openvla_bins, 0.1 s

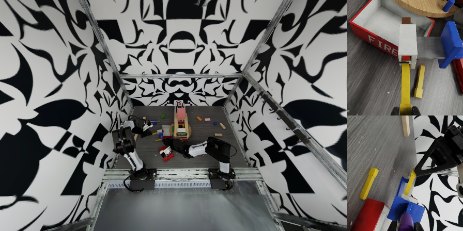R -85 222 841, -80 -20 57, -30 -69 -66, 14. L -211 167 905, 72 32 61, 38 56 -74, 11. Camera 904, 1 -62 -78

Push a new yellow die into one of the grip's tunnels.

128 128 128 128 128 128 0 128 128 128 128 128 128 0
